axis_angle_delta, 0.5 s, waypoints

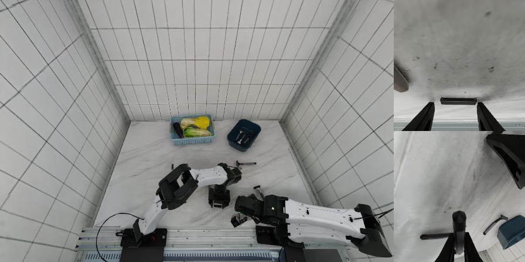R 117 -175 85, 44 1 -90, 75 54 38, 12. L 134 -37 15, -33 4 -94, -12 -99 0, 48. Camera -118 61 892, 65 0 -76, 0 -100 -1

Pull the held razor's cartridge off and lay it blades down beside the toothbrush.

right position: 0.0 0.0 0.0; gripper: 0.0
left position: 0.5 1.3 4.5; rotation: -0.60 -0.53 -0.60 9.2; gripper: 6.2
